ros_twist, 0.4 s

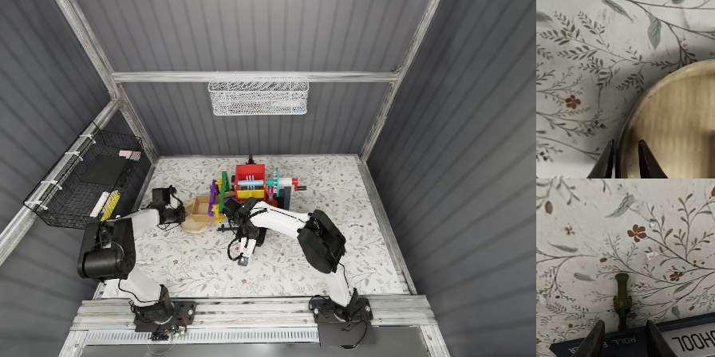R 227 8 67, 1 2 -100, 25 97 2, 36. L 377 345 23, 49 4 -87, 9 -100 1, 20. Camera -119 -55 894, 63 0 -78, -1 -100 -1

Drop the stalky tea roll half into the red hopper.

right_twist: {linear: {x: -0.002, y: -0.002, z: -0.063}, angular: {x: 0.00, y: 0.03, z: 0.01}}
right_gripper: {position: 0.036}
left_twist: {linear: {x: -0.030, y: 0.001, z: 0.052}, angular: {x: 0.00, y: 0.00, z: 0.00}}
left_gripper: {position: 0.022}
